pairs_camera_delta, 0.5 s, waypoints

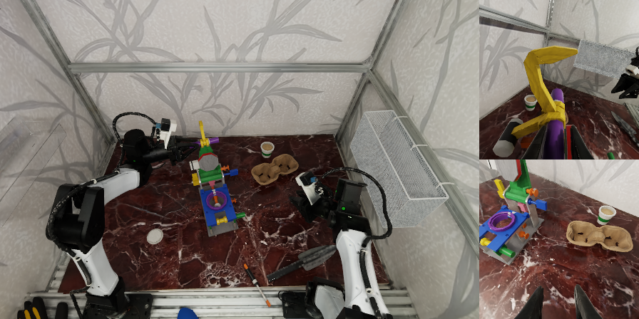R 184 121 791, -56 -20 81, 76 -50 40, 33. L -155 -51 835, 95 -24 18, 29 58 -76, 25. Camera 892, 0 -63 -78

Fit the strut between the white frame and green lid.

R: position x=+0 y=+0 z=+0 grip=+1 | L: position x=-5 y=-6 z=+10 rotation rx=-7.1 ry=+2.3 rz=-0.1 grip=+14
